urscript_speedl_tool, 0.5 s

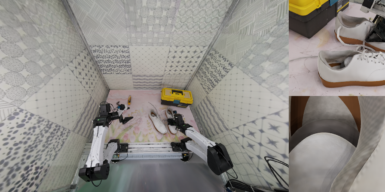R 316 857 354, -4 78 63, 100 1 5, 90. L -112 601 305, 87 32 38, 40 0 -92, 90. Camera 913, 1 78 63, 100 -1 0

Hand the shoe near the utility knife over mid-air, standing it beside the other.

speedl(in_tool([0.085, -0.033, -0.138, 0.05, -0.07, -0.08]), a=5) # right
rq_move(0) # right
speedl(in_tool([0.000, 0.000, 0.000, 0.00, 0.00, 0.00]), a=5) # left
rq_move(1) # left
